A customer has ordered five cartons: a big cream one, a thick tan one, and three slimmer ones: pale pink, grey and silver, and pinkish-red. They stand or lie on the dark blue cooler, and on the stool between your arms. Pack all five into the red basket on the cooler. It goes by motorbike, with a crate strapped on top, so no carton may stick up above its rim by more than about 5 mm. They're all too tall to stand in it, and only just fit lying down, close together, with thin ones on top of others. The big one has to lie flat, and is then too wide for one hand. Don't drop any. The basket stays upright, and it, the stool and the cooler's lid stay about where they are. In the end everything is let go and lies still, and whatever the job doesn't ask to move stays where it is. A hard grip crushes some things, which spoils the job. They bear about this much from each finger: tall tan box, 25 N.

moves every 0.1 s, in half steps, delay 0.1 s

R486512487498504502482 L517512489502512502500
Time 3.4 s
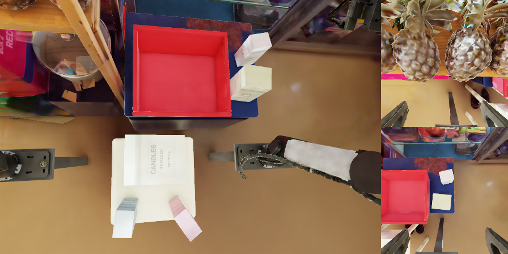C577 R604585320498588548600501502093 L395584314496587549600502505093

R472524476498508502482 L535522479505522503500
R448550454491510504460 L561548456503536505500
R431560440491512506464 L580556443505546503500
R424570435488512508460 L589566439503552503500
R424576435486514507464 L589572439504552501500
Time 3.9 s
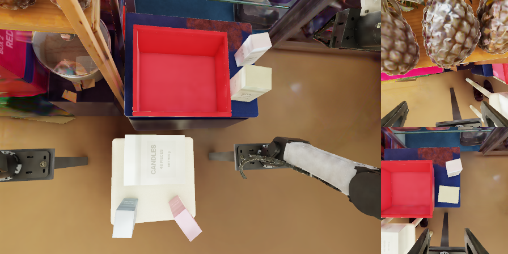C577 R592597311495591540600505503031 L406596304504589546599504484093

R425578437486516507475 L588574443504550501500
R425578439488516508493 L588576441502548500500
R425576437488518510500 L588572443502546500500
R425576437490518510500 L585574445502542500500
R425576437489518512500 L585574447504538499500
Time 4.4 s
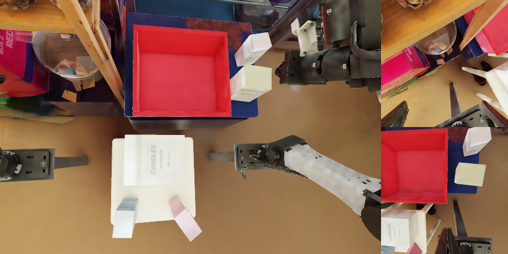C577 R574614296490595528600509503002 L425613289518590539586505449093

R424578437489518512500 L585574447505536497500
R424576437489518512500 L589572449505536495500
R422576436489518514500 L592570450503534495500
R420576434489518514500 L596570451504534493500
R418576433486518516500 L601568448504536491500
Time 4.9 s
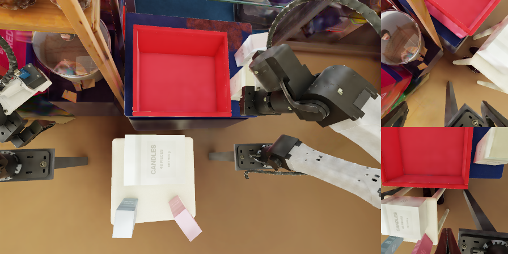C577 R558632280485597517599514503002 L444631273531591528561504421093

R417576429486516516500 L605568447503538488500
R416576425485516515500 L610568444501540488500
R415576419484514517500 L614568443501540486500
R416576415484514519500 L618566437501542484500
R425578410484514519500 L614566434499544485500
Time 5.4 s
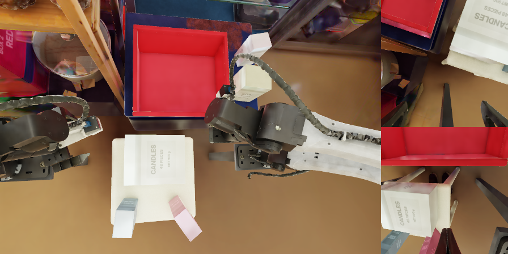C577 R543649263481598508598519502002 L462649257536592513529502404093

R430578405482512517500 L613566432499546485500
R454574417486508507500 L589564439497540493500
R475568427490502500500 L567562445496536499500
R487540456494504501500 L544534464497522497500
R494518480496506501500 L533508480498512491500
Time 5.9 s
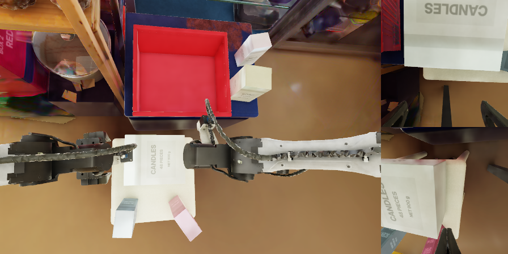C577 R536664246479598500598521503002 L472667246530595503505501400093

R497504495498506502500 L530486492499506487500
R504502499 L524486495498504489500
R508504500 L516488493497504493500
R512504501 L513490495497504495500
R512504501 L511490494
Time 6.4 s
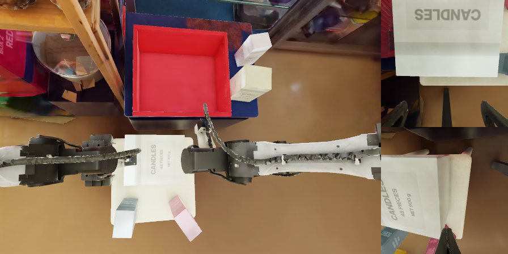C577 R534664245477597499597523500002 L475666246534594502503501400093

R510504500 L509492496
R508504500 L506494499
R508504500
R506502499
R504502499
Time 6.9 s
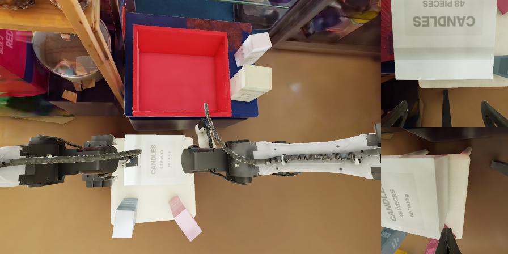C577 R535665245478598499598522499002 L476665245536593501502500400093

hold
hold
hold
R486516499501500506500 L510516500501498496500
R469532500499500512500 L520530500502500490500
R467550499500500510500 L522552501502498492500
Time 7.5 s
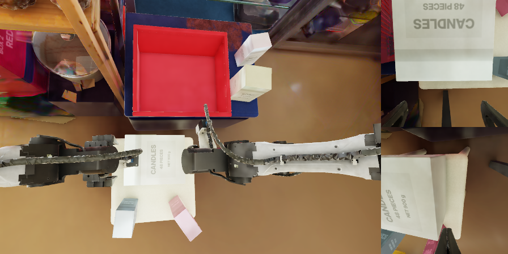C577 R536667245480598499598520500002 L478665245538592501502500400093

R461554500499500512500 L514568501
R459548499501500513500 L512566501
R459542499501500515500 L514558501
R422510500501500525500 L551522501501500486500
R387482501499502535500 L584492501501500476500
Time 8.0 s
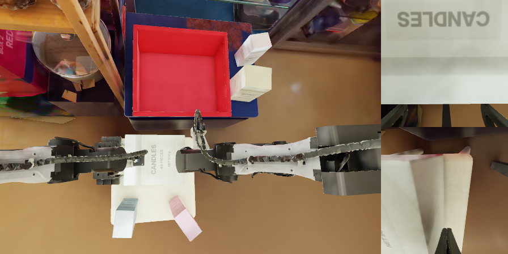C577 R533679245480598499598520500002 L480677245537593501502500400093

R398472501499502533500 L578478500501500476500
R410468501500502531500 L567476500501498476500
R408466501501500533500 L567474502501498476500
R408466501501500535500 L567474502502500474500
R408466501501500535500 L565474502502500474500
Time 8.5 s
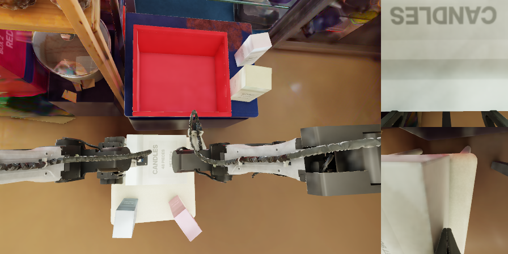C577 R532680245482598499598518499002 L482678245536593501502500400093

R408466501501500535500 L565474502502500474500
R408466501501500535500 L565472502502498474500
R408466501501500535500 L565474502502498474500
R399440505500500539500 L579444505503500468500
R388414507501500545500 L592414509504500462500
R401392512501498541500 L583392514501502465500
R413372514500494539500 L572378517500504469500
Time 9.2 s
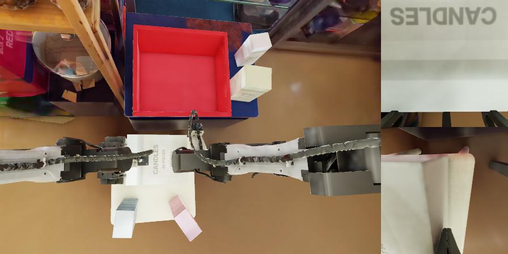C577 R533677245483599499599517500002 L482674245536593501501500400093

R420354530500490539500 L575362532502506470500
R427344544500486539500 L578352545502510470500
R433354576503482542500 L591368573502510470500
R436366599507476544500 L598390595504512470500
R441400624509476543505 L606418615507512469500
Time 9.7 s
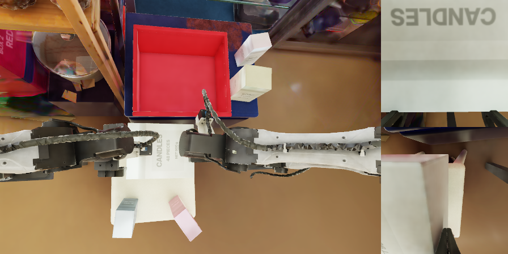C577 R536658256482598498598518499001 L486656256536593500501499400093

R444424637514474542505 L613438624507514467500
R449446643512474541500 L612456628507514467500
R452458647514474540500 L611464630507514467500
R456466648512474537500 L608472627507512469500
R460470651512476537500 L604476626504512470500
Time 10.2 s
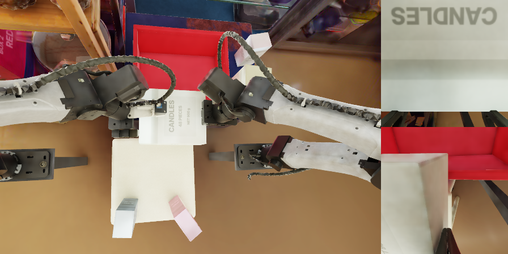C577 R545656281483599497599517498001 L494654282536593501502500400093

R464472648513476535500 L602478626504510472500
R469474647513478535500 L600480626504510472500
R466472632511480535500 L597480613504510472500
R464474621511482535500 L593480602504508472500
R456474599509486535500 L589478582504508472500
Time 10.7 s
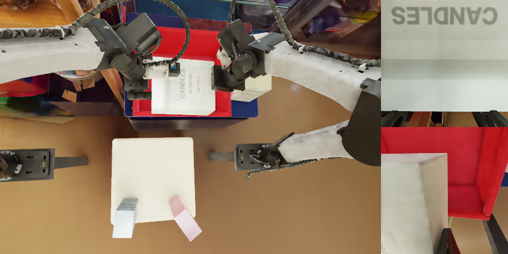C577 R553658306483599497599517498001 L502655307535594501502500400093

R451474584509488533500 L586478567504506470500
R443472555507488534500 L578478539504506470500
R438470534507488534500 L572476519502506470500
R436470521507488534500 L568474506502508470500
R437470519507490532500 L568474506502508470500
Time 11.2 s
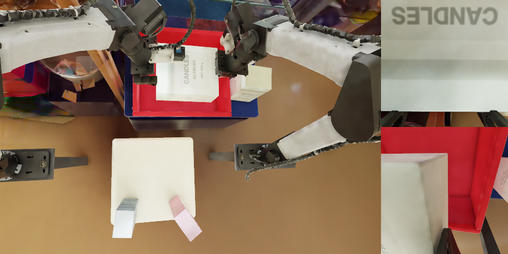C577 R555659314483599498599517499001 L504656314535594502503501400093

R437470519507490532500 L568474506502508470500
R437470519507490532500 L568474506502508470500
R437470519507490532500 L568474506502508470500
R436470521507490532500 L568474506502506470500
R431484526511488533500 L570492507504508470500
R428500532515488534500 L572508507506508471500
R427528536518488532500 L573536505508506473500
R425552537520488531500 L575560504507504475500
R422570539520486529500 L579580503507504477500
R420578540521486527500 L584588500507504477500
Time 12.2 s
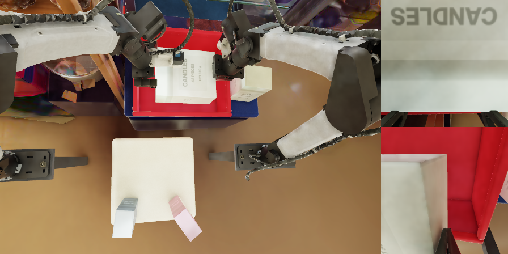C577 R554669314484599498599516500001 L504666314533595500503499400093

R422578541520488529500 L585588502510506473500
R419576542520488531500 L585582506513506468500
R421566543520490533500 L586570508513506466500
R423560543520490533500 L584560510513506466500
R426544539518490530500 L582546509511506466500
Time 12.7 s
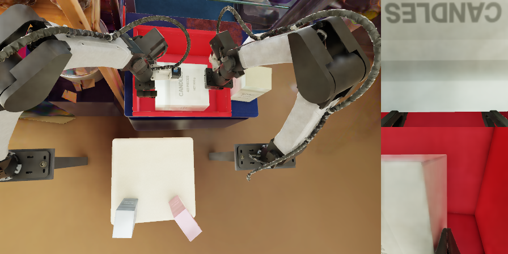C577 R554690313486599496599514501001 L504687312529596499503498400093

R429534538518490530500 L580536507511506468500
R438522534515492526500 L569526502510506473500
R447516530512492519500 L557522500509506479500
R490508516508498493500 L506520493501502506500
R532504503503502468500 L456524486495498534500
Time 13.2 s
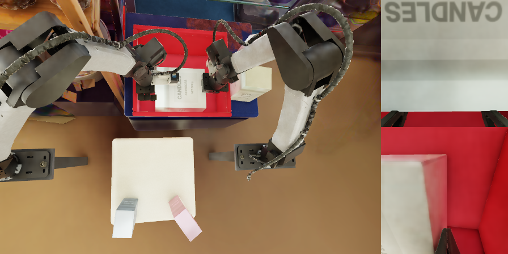C577 R554698313487599498599513501001 L503695312528596500503499400093

R523498505501502476500 L473512494497498526500
R510498508503502488500 L488510497499498512500
R505500507 L491516492499498506500
R503502505 L492518490
R503502505 L492518490
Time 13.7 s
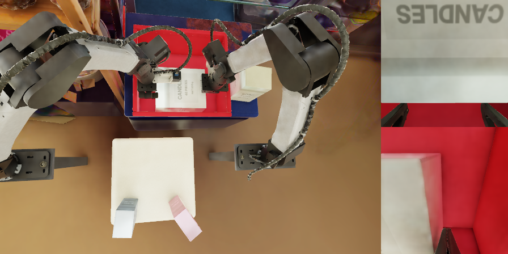C577 R556698313495600498600505502002 L503693314523597502504501400093

R503502505 L492518490
R503502505 L492518490
R503502505 L492518490
R503502505 L492518490
R503502505 L492518490
R501502504 L492516490
L493510494
L496502499
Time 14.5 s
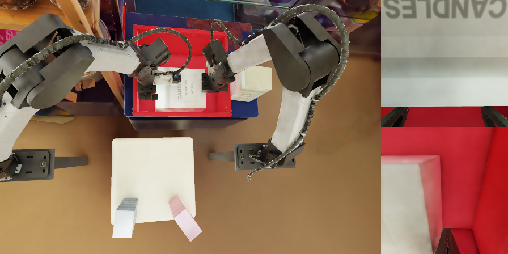C577 R556698314495600499600505502002 L503695313522598501504500400093

L496502499
L496502499
L496502499
L496502499
L496502499
L496502499
L496502499
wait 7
L495478495498502502500
L490456490497502505500
L490426492497500505500
R498500500498502500500 L497396497
R480500498499502506500 L508360502505492495500
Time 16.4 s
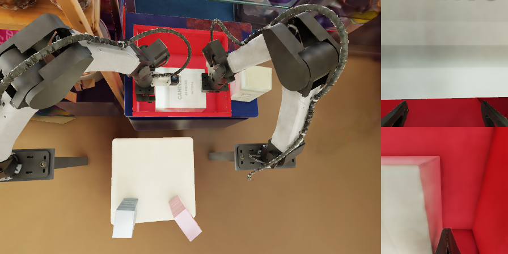C577 R556698314495600499600505502002 L500692310516599497504496400093

R462498498499504512500 L515340499510484490500
R446498493499502516500 L508338471511476486500
R430498491500502520500 L500346443511470486500
R424496494499500522500 L483360419509468488500
R424496494499500522500 L477366415509468486500
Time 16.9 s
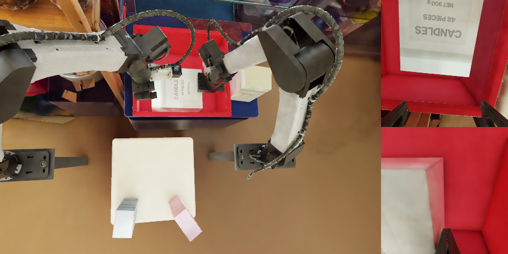C577 R549698314490600500600510500002 L500666303522597505516502401093

R433496496500500520500 L459370424507466485500
R442496496500500518500 L445372433506466483500
R452498496499500516500 L426376443505466485500
R460496496499498514500 L415380447503468484500
R468496497499498512500 L408384450503470486500
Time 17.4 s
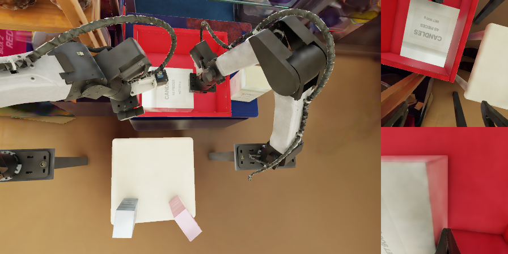C577 R541698313484599500599516500002 L488643288529595513533503406093

R474496497500498510500 L402390451503470486500
R478496497500498508500 L400394450503470486500
R480498498500498508500 L398396450503470486500
R482498496498498508500 L415402459503476484500
R482498496499498506500 L433410469506480483500
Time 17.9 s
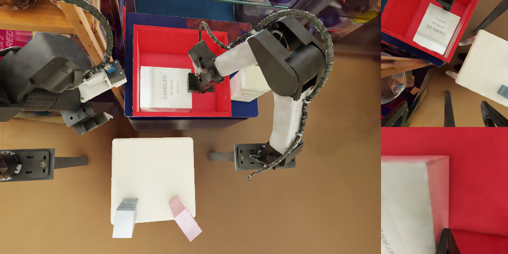C577 R540698313482598500598518500002 L471621279538590522549501413093

R486498497 L459442483504488489500
R490498498 L481462494504492493500
R494498499 L494474501503494495500
L501476504505496495500
L503474507506498493500
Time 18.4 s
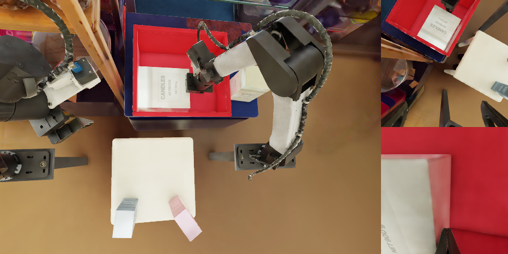C577 R538698313480598499598520501002 L465617276538590523553500415093

L505472507506498491500
L505476505506498491500
L503482503506500493500
L502488502
L503494503
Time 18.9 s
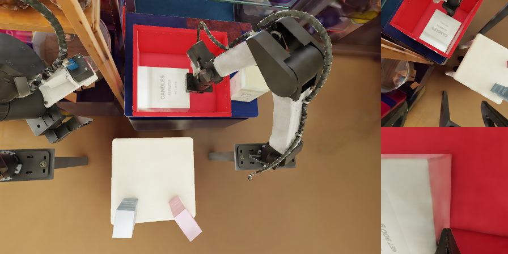C577 R538697313480598499598520501002 L465614277540588525553500415093

L503498503
L503498503
L503498503
hold
hold
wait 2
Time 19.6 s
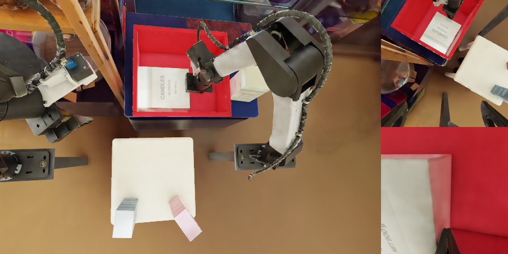C577 R538697313479598499598521501002 L466613277541587526553500415093

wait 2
R508468500
R516436499
R524412495498500498500
R531400490497500497500
R545402491498508491500
R559406490497514485500
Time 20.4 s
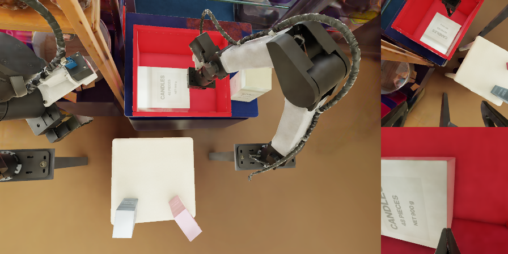C577 R538683314478598501598522501002 L466613277541587526553500415093

R575418520509538469528
R587430551519560457528
R597450584527574451540
R603462604534580448533
R614470608536582446540
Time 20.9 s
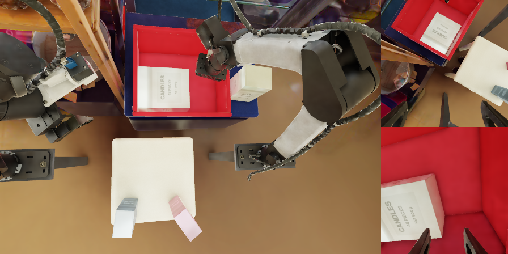C577 R548671325499599516596505473058 L466613277541587526553500415093

R622482600534582446534
R632484590532582445521
R635476586534580446506
R638470581538580447500
R642470571540580447500
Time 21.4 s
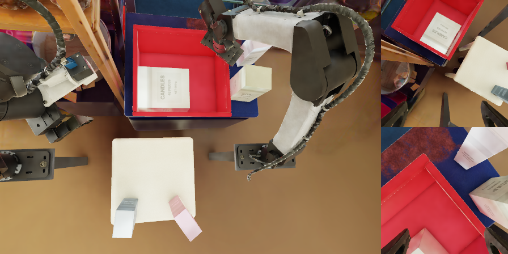C577 R566668346536589528572493430092 L466613277541587526553500415093

R650476554540578447500
R657480542541576450500
R646490525532566456500
R631498518524554462500
R591494507514534472500
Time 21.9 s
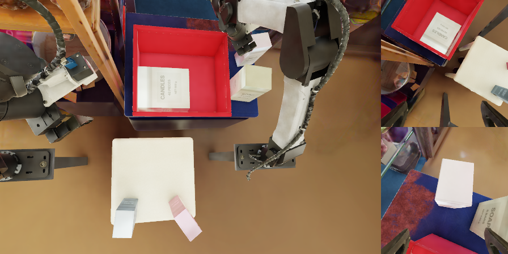C577 R590669358566572522533499406092 L466613277541587526553500415093

R556490498507520479500
R533484491503510484500
R522486492501504486500
R521490490499502487500
R521490490497502487500
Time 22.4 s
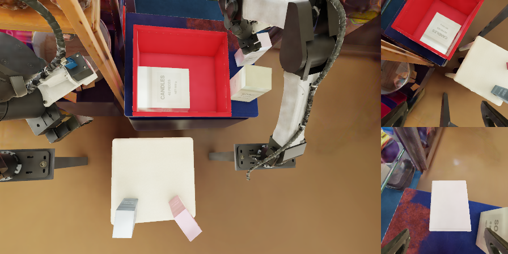C577 R595669359570568520525502403092 L466613277541587526553500415093

R517492489496502489500
R514496491496502491500
R508498493
R505502495
R500504498
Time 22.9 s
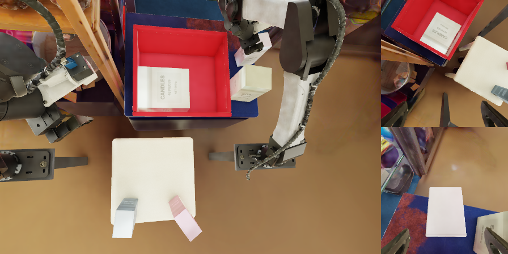C577 R597667357574564519524500403092 L466613277541587526553500415093

hold
hold
hold
hold
hold
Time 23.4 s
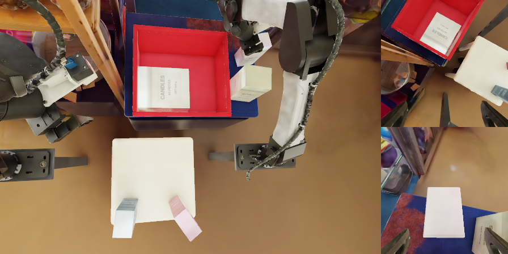C577 R597668357575564518524499403092 L466613277541587526553500415093

R500522510505500503500
R501544516509500504500
R506568518509500504500
R513582515505500503500
R517576508503500503495
R518564504502500502495
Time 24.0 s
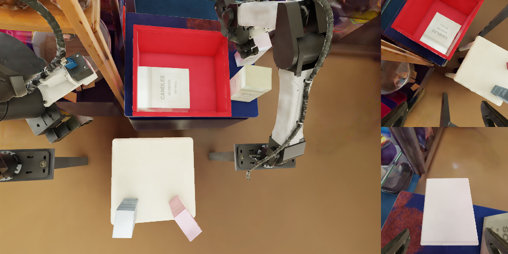C577 R598679359574564519523501403090 L466613277541587526553500415093

R510536502502498502495
R503518503500498502495
R502508502500498500495
R502506502500498500495
R502506502500498500495
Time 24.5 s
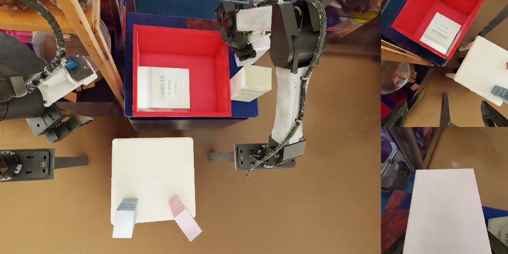C577 R599684358574564519523502403081 L466613277541587526553500415093

R502504502500498502495
R502502500498498502495
R502502498498498500495
R502502498498500500495
R500502498500500500495
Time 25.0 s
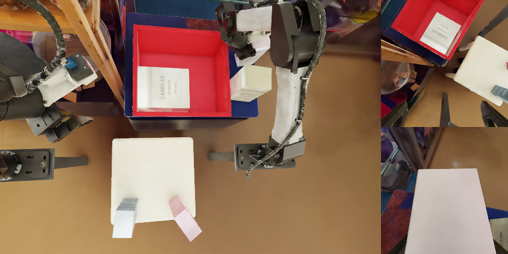C577 R600684359574564520524502403072 L466613277541587526553500415093

R500502498500500500495
R500502498500500500495
R500500498500500500495
R500500500500500500495
R500500500500500500495
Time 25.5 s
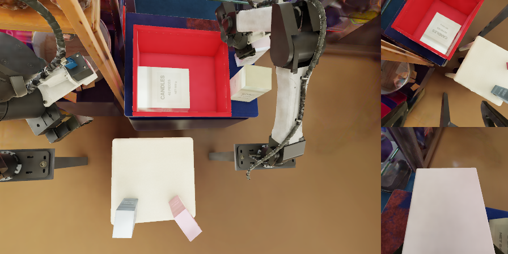C577 R600684359574564519524502403064 L466613277541587526553500415093

R500500500500500500495
R500500498500500500495
R500500498498500500495
R500500498498500500495
R500500498500500500495
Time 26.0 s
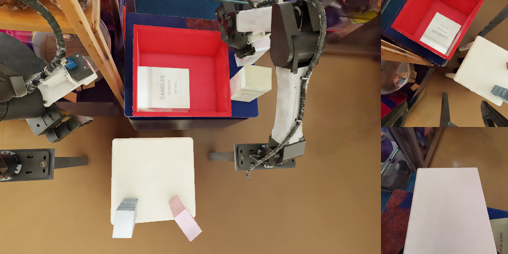C577 R600684359574564520524502403058 L466613277541587526553500415093

R500500498500500500495
R500500498498500500508
hold
R500460498
R500422498
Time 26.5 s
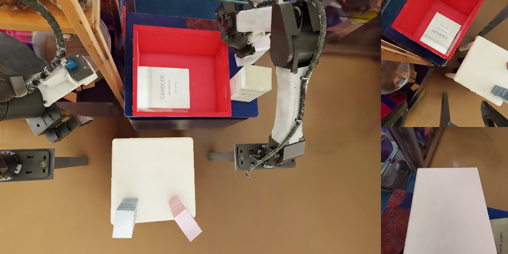C577 R600684359574564520524502403057 L466613277541587526553500415093

R498388491495500503500
R495356495496500507500
R483340494495504525500
R474344486489506541500
R453352482486510558500
